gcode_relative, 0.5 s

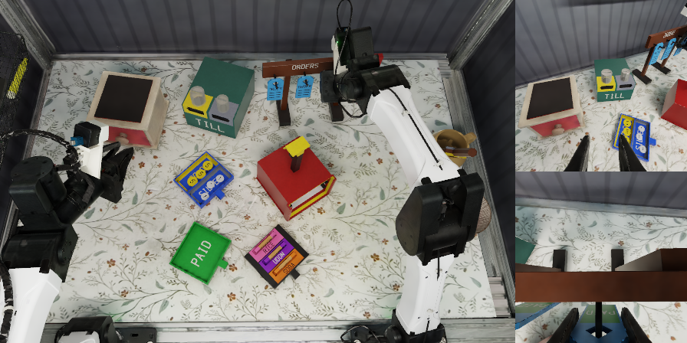R 540 -189 174, 58 6 -81, 9 -100 -1, 36. L 336 247 254, 84 -39 -37, -42 -91 1, 24. Camera 1 2 928, 40 -1 -92, -1 -100 1

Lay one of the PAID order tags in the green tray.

T1 G91 G1 X-20.6 Y-0.6 Z15.3 A0.5 B0.0 C0.2 S32.1
T2 G91 G1 X0.0 Y0.0 Z0.0 A0.0 B0.0 C0.0 S24.0
